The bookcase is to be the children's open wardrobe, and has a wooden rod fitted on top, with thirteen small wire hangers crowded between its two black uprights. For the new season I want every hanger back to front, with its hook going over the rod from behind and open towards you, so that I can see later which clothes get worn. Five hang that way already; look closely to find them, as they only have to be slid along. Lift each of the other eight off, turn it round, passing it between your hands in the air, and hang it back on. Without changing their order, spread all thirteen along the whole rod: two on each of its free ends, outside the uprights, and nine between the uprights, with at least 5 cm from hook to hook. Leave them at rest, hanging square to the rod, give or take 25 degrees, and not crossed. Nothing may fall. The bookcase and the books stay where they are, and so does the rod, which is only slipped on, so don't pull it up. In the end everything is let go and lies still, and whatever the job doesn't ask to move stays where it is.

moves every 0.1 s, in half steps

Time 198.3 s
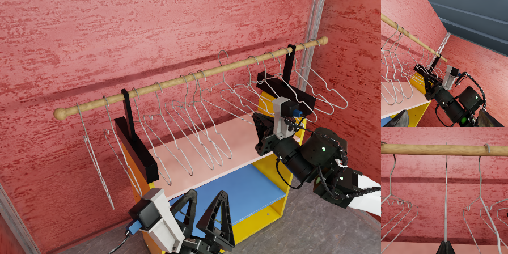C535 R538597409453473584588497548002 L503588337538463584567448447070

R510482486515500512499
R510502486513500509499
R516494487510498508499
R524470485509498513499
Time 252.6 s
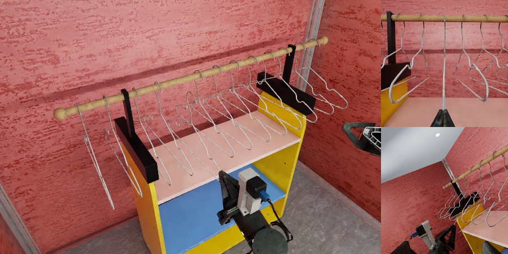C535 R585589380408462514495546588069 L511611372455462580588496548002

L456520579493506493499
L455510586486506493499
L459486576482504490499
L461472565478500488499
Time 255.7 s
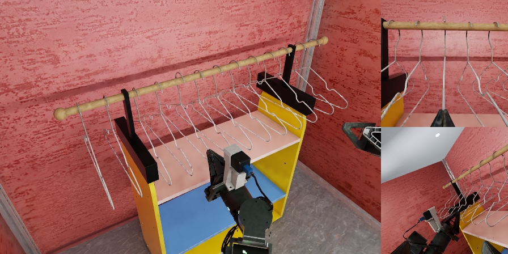C535 R585589380408462514495546588069 L506602380455460580588496548002

L498508504
L498506504
L497504502
hold
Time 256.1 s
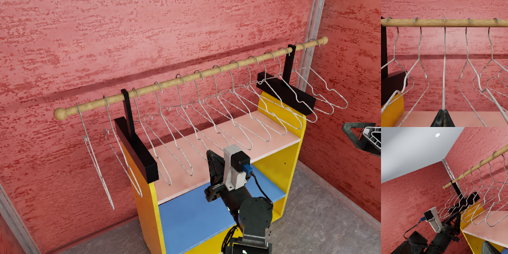C535 R585589380408462514495546588069 L506603381455462580588497548002

hold
hold
hold
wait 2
L500498500502500499529
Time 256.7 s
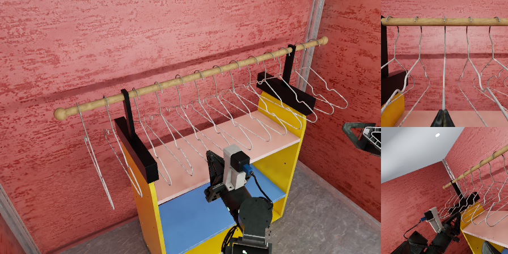C535 R585589380408462514495546588069 L506603381454462580587497548007

L500498500502500499529
L500498500502500499519
hold
hold
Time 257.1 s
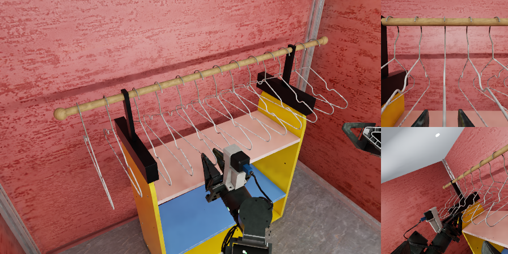C535 R585589380408462514495546588069 L506603381454462580587497548030

hold
L514500455504496500500
L529504412506492498500
L547518384502492499500
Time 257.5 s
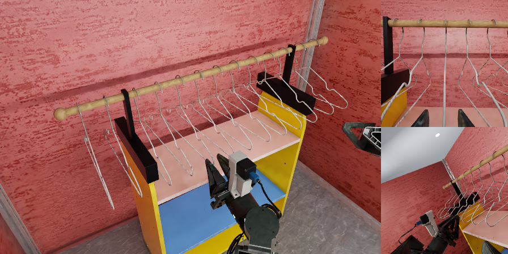C535 R585589380408462514495546588069 L510604374454461580587496549030

L549522380500492500500
L539522413498496501540
L533528448495498503540
L521530481492498505521
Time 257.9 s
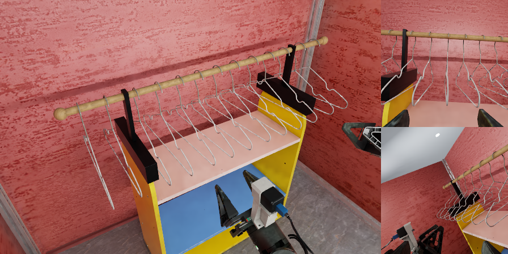C535 R585589380408462514495546588069 L517603358453459579588491547069

L514532500490498507500
L507528507490498507500
L505524508490498507500
L508524509490500507500
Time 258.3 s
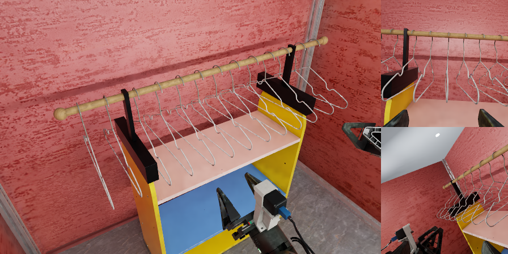C535 R585589380408462514495546588069 L517604358453460578587492548070

L508524509491500508500
L508522509493500507500
L507516507493500504500
L505506504
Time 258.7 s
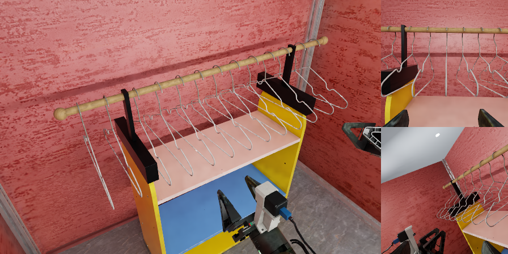C535 R585589380408462514495546588069 L518607358453461579587495549070

L504504502
L502502503
hold
hold
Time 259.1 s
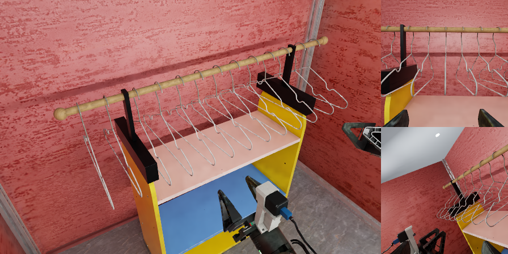C535 R585589380408462514495546588069 L518607358454461580587496549070

hold
hold
hold
hold
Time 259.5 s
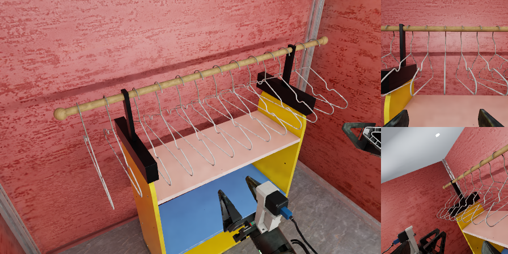C535 R585589380408462514495546588069 L518607359454462580587497549070

hold
hold
hold
hold
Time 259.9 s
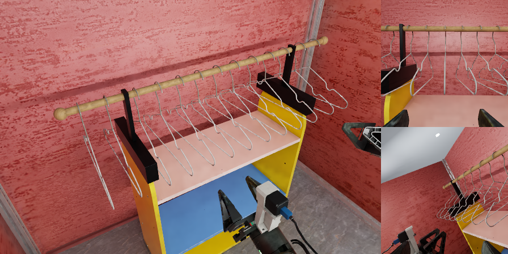C535 R585589380408462514495546588069 L518607359454462580587497549070

hold
hold
hold
hold
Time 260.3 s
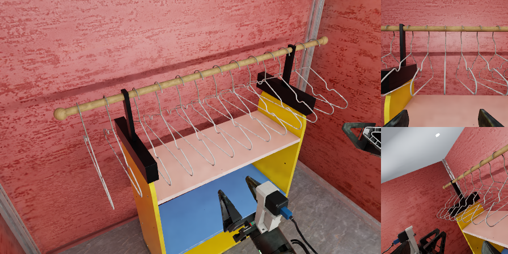C535 R585589380408462514495546588069 L518607359454462580587497549070

hold
hold
hold
hold
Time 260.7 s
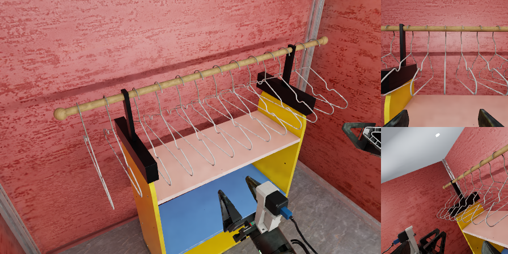C535 R585589380408462514495546588069 L518607359454462580587497549070

done
